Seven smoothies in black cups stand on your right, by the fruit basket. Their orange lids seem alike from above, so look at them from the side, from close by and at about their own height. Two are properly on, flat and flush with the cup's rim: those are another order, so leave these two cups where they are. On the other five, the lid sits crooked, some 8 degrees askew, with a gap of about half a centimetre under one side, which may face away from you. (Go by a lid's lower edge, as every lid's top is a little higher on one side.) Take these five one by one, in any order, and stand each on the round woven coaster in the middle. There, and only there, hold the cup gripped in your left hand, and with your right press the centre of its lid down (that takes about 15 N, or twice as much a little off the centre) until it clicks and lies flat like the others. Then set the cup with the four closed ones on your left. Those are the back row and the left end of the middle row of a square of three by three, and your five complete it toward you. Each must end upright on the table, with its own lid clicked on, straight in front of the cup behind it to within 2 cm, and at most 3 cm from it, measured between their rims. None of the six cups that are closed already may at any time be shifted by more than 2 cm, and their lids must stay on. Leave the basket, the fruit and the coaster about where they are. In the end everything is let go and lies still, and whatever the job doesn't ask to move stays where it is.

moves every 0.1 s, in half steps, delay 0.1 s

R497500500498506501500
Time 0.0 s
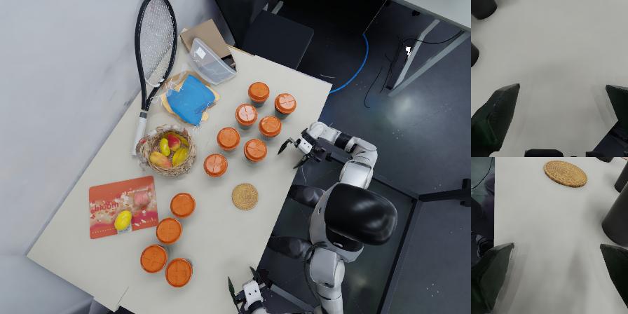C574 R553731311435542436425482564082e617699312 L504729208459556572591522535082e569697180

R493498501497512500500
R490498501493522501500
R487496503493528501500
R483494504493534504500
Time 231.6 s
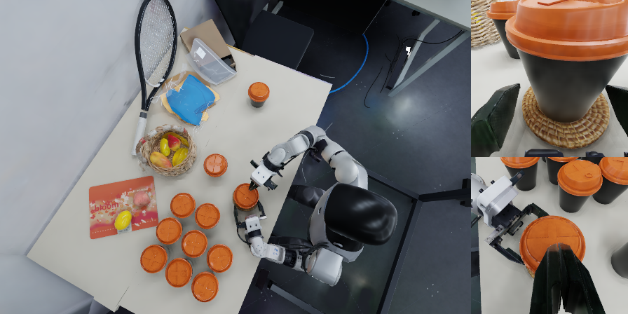C574 R514703278446559440426501567000e570691323 L510727273475517595597501525081e567720216

R491510486 L497504537
R490510488 L497502528
R489510493 L501500517
R491510495 L502498512
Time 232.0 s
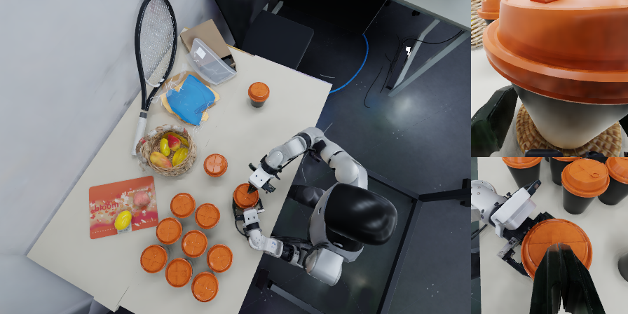C574 R513705276448559439426503567000e569691323 L509728278475518595597501525081e564721218

R493508495 L502498506502502499478
R496510495 L503498503503502500478
R497510497 L503498500503502500486
R499510498 L504498499502502499490
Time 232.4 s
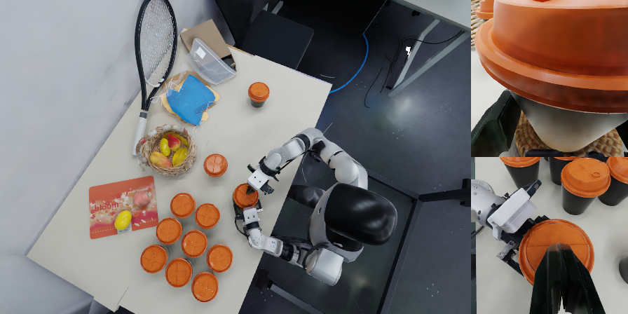C574 R512707275447559439426502567000e569692322 L509728279476518595597501525070e564721219

R499516498 L506500501502502499490
R499522498 L504500502503500497490
R501530502
R504532505
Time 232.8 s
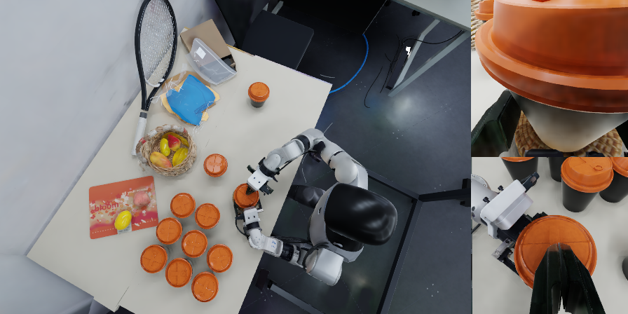C574 R512710275447558439426502567000e570693322 L509728278476517596597502524070e564721219

R509536511
R514544514503500495500
R517546514505500493500
R517550517507502489500
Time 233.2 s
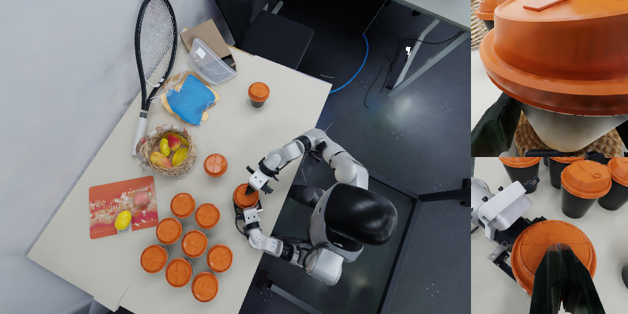C574 R511710275444552436424499565000e573695322 L509728278476517595597501525070e564721219

R515548518508504488500
R517548517508504485500
R512526508507504486500
R507512505508504485500
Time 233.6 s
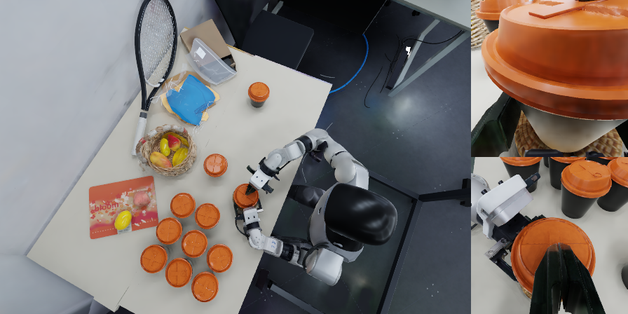C574 R511711275443551435424498565000e574695323 L509728278475517595597501525070e564721219

R503494500507504484500
R503482497504504486500
R503484497502502490500
R509478505
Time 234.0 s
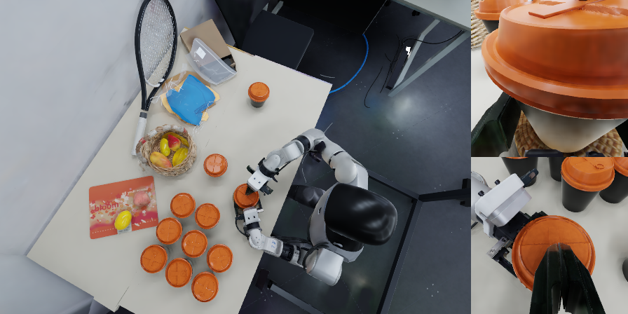C574 R511711275446558439425501567000e571693322 L509728278476517596597500524070e565721219

R516476510
R519474513
R518476509
R516482507
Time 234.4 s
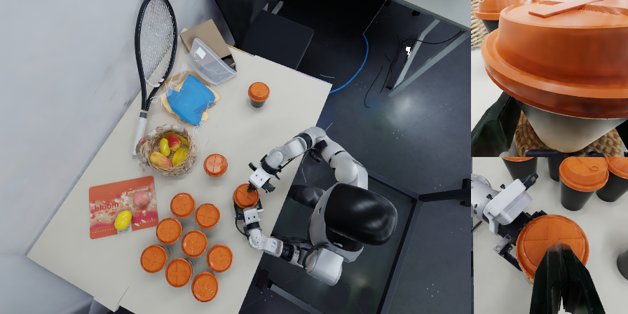C574 R513707277446559440426501567000e571692323 L509728278476517596597500524070e565721219

R515486506
R514486507
R512486505
R512488505
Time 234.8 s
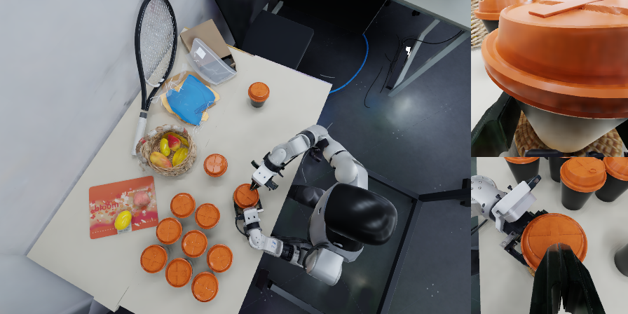C574 R515705279446559439426501567000e572691324 L509728278476517596597500524070e565721219

R510492502
R507496502e508490506
Re505492506
hold
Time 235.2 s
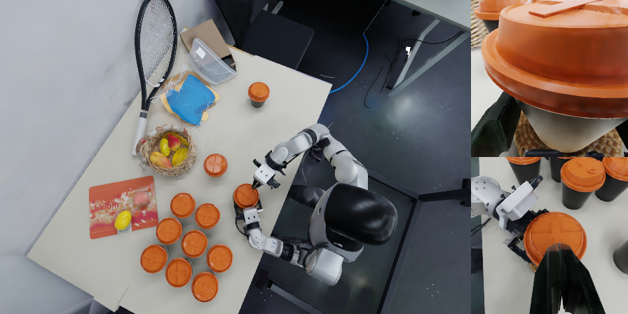C574 R517704279446559439426501567000e573690325 L509728278476517596597500524070e565721219

R501500494
hold
hold
hold
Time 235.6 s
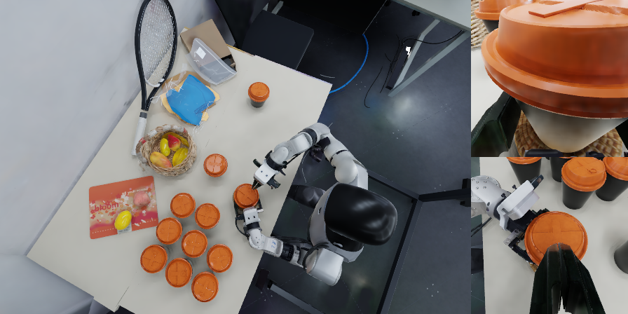C574 R517704279447559439425502567000e574689326 L509728278476517596597500524070e565721219

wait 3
R508498509500502500540 L500490500
R515496518500502500540 L500478500
R524496529498504501540 L495478488498496501490
R528494531495506504540 L491482476500492503490
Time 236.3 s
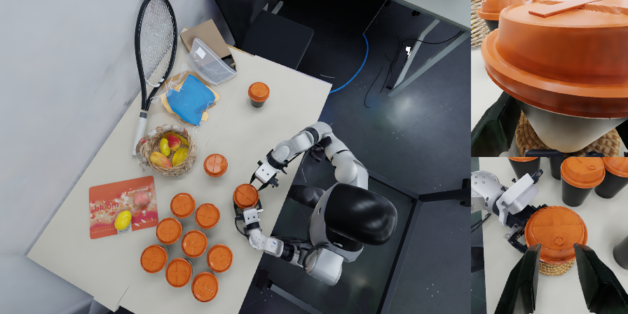C574 R518704281447559440426502567037e576689327 L509727278475517595597499525070e565721219

R532498528494512508538 L484488459500486503490
R531498524493516511523 L476490447501478502490
R528500521492518512508 L474490441503476503490
R524500522493518514500 L473490439503474503490
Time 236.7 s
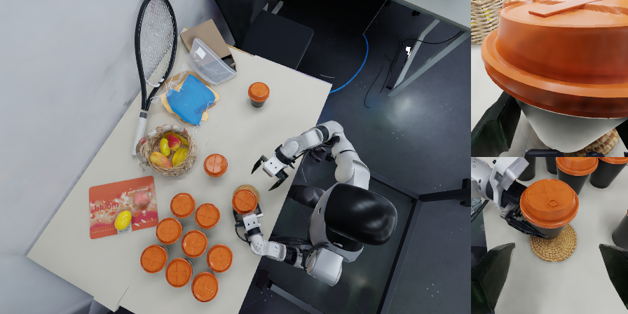C574 R524706286441556442431504573080e587691328 L507726271467519592594499534070e567720217

R521500522495518512500 L475492442504476505490
R519500523497516513500 L476490447504478505490
R516502526499516511500 L479492453504482505490
R516502523499514511500 L480494457504482505490
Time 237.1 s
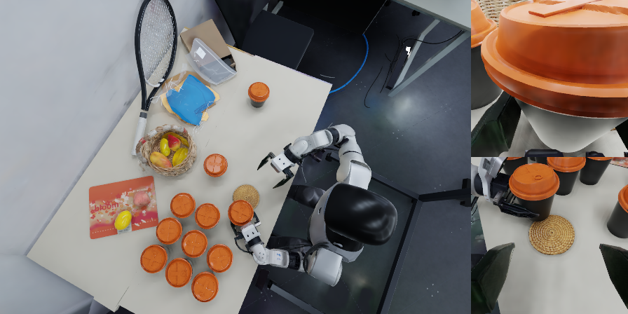C574 R529707289433550446439504579081e598693326 L503727262454519587588499547070e570720215

R514502520499512511500e552496488 L484496462504484505490
R514502517499510511500e549492487 L486500465503486503490
R513502515499510508500 L487500469501488502490
R512502514499508508500 L487500472501488502490
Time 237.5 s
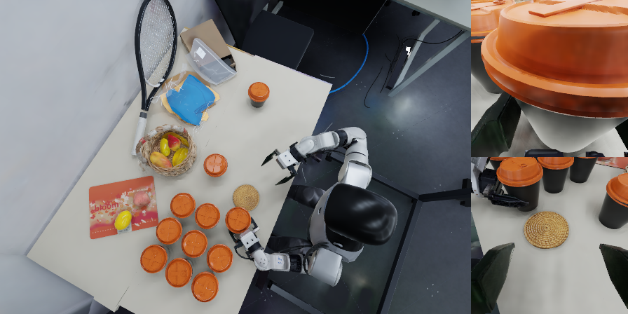C574 R532708293427546450445503584081e607693323 L500727255446518582584499555070e572720215

R509502508499506506500 L492500481503492503490
R509504508501506504500 L493500482503494503490
R511504507 L494500484501494504490
R511506507501504502500e522488495 L494500487
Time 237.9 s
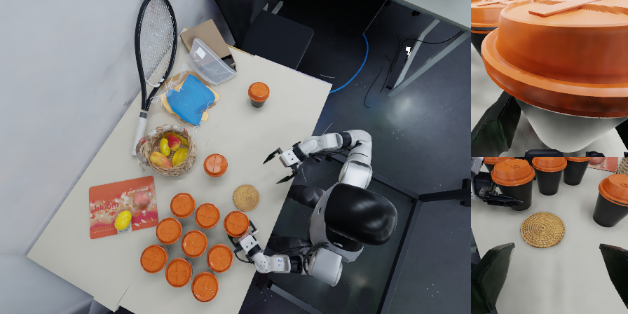C574 R533708294423543453449502586081e611694321 L499728252442518580581499559070e572719215

R511504507500504503500e523486494 L494502487
R512506508500506503500 L494504487501496502490
R512508508497506503500 L497504490
R511506509500506503500 L498502494
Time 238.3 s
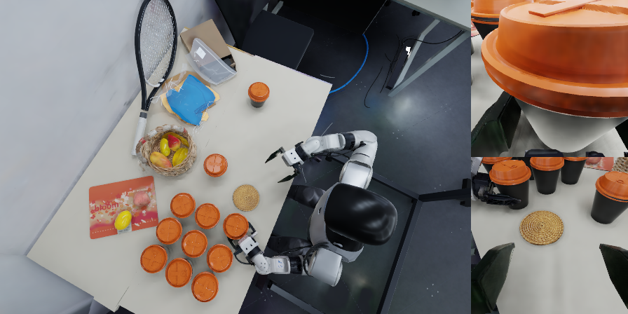C574 R535709295421541454451502587081e615692319 L498730250440518578579499561070e572719215

R508504506
R505504503
R504504502
R506506501
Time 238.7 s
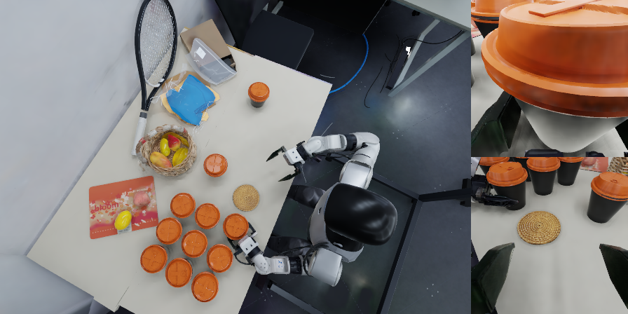C574 R535709296420540456452502588081e617693318 L498730250440518578579500561070e572719215

R506506501
R506506501
R504504499
hold
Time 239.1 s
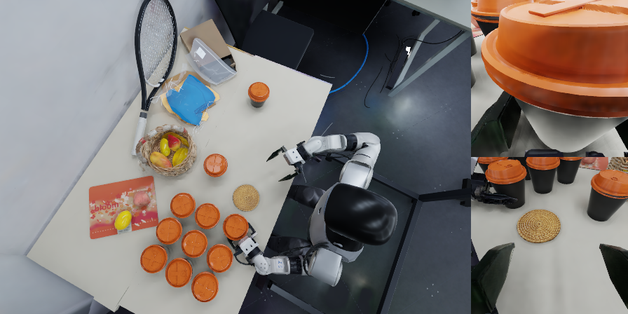C574 R536710296420541456453502588081e617692318 L498730250440517578579500561070e573719215

hold
hold
hold
L500498500500500500514
